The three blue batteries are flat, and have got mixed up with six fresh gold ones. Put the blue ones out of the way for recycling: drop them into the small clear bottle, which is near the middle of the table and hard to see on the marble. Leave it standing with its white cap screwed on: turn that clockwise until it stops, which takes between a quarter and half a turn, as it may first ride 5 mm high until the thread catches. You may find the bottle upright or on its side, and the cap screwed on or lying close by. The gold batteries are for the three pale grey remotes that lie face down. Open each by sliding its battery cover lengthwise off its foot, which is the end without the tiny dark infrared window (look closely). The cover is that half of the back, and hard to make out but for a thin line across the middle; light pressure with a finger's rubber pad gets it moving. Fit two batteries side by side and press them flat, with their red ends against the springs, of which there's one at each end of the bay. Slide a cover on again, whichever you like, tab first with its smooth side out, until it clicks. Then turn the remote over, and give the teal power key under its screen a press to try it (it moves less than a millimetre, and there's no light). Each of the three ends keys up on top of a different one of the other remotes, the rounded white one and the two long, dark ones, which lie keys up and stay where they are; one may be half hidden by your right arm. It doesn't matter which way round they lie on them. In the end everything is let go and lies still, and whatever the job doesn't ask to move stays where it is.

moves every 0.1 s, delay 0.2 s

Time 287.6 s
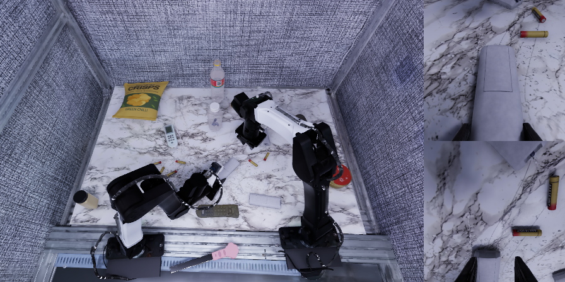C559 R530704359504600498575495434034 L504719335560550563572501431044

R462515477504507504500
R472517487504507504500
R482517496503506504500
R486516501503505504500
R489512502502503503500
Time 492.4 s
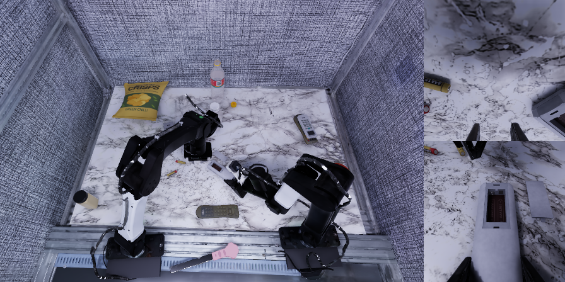C559 R513718336432550554562499579044 L479710346491599492599508492026

L462486492499554499500
L462487491498554499500
L462488490497555499500
L466497492497550498500
L470507494497545498500
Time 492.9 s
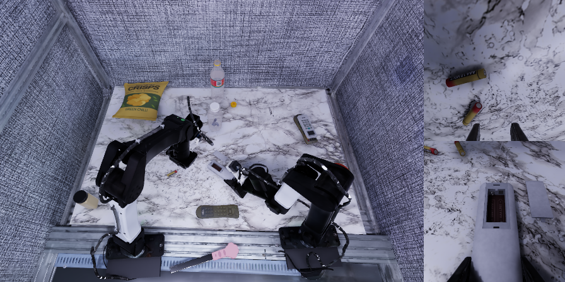C559 R513718336432550554562499579044 L463708340488599490577503437026

L482516498500532498500
L492520504502520498500
L499516508505512498500
L501512510505507499500
L500508508504504499500
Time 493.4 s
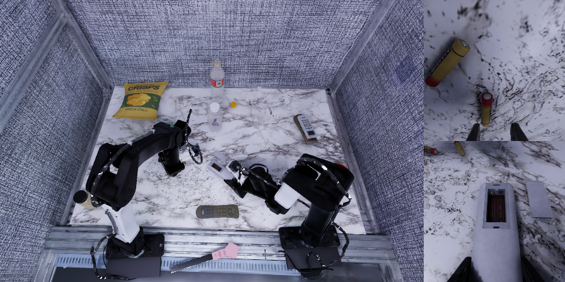C559 R513718336432550554562499579044 L455714337486598489551498414026

L500505506503503500500
L499503504
L498503502
L498502501
L498502500
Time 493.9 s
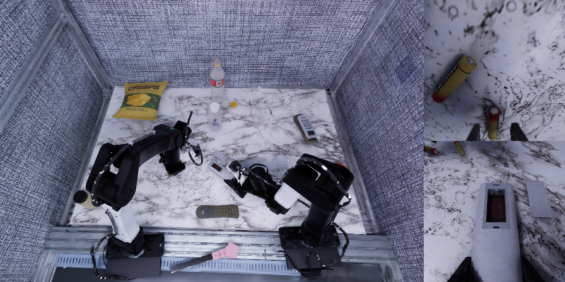C559 R513718336432549554562499579044 L455716339487599493549500413026

L499502500
L499501501
hold
hold
hold
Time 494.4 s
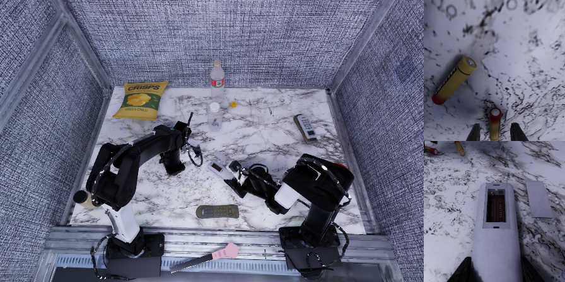C559 R513718336432549554562499579044 L455716339486599494547501412026

hold
L499503500499501500500
L498505499499502501500
L498508500
L498510500
L499507500
L499504501
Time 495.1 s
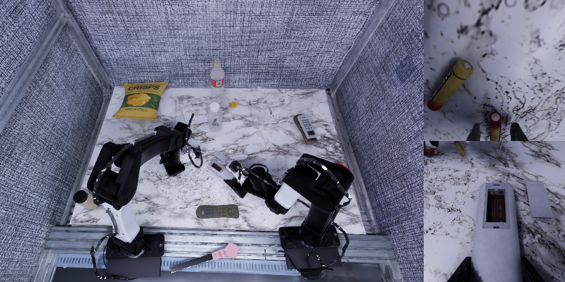C559 R513718336432549554562499579044 L454718339485599493545500411026

hold
hold
hold
hold
hold
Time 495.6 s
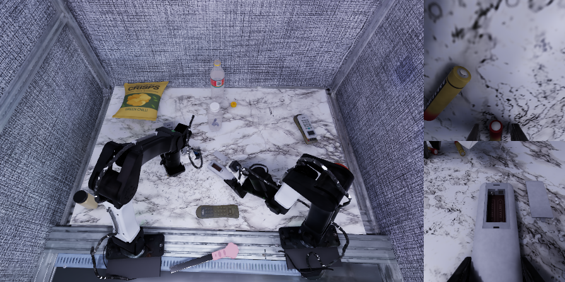C559 R513718336432549554562499579044 L454720339485599493545501411026

L500500500500500500475
L500500500500500500474
L500500500500500500491
L500500500500500500491
L500500500500500500491
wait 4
L500490499
L500481499
L509467501502488500491
L519454505506477501491
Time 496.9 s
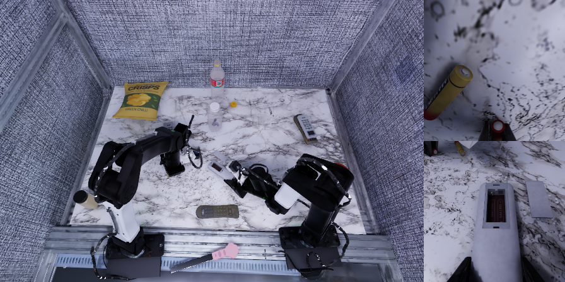C559 R513718336432549554562499579044 L454719339485599493545500411010

L531458508511461501491
L538468505513450502491
L539479501513442502491
L539484503513437501491
L539489506513435500491
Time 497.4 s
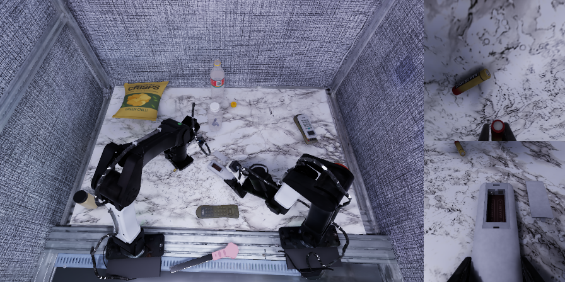C559 R513718336432549554562499579044 L463710342486599497572508431010

L538492506512434500491
L539492506513433499491
L539491507513433498491
L538491507513433497491
L538491508513433497491
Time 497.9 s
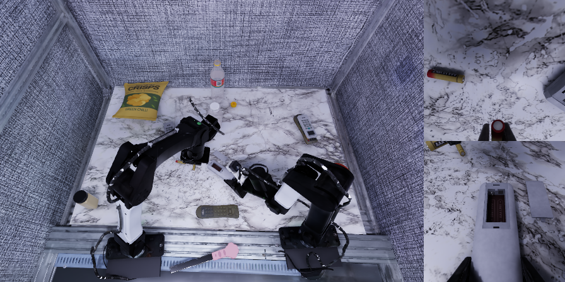C559 R513718336432549554562499579044 L480707344487599502599513498010

L535493506511437497491
L532496505510442497491
L522506499507457498491
L513514496504471500491
L507518497503483500491
